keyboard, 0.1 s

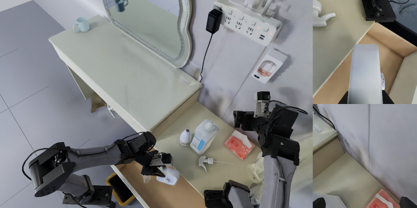R 359 634 381, 0 58 81, 100 3 -2, 92. L 28 841 208, 70 65 -30, -23 -19 -95, 33. Camera 932, 0 83 56, 100 0 0

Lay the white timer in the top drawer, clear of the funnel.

L> d3 f24 s11 e1 x13
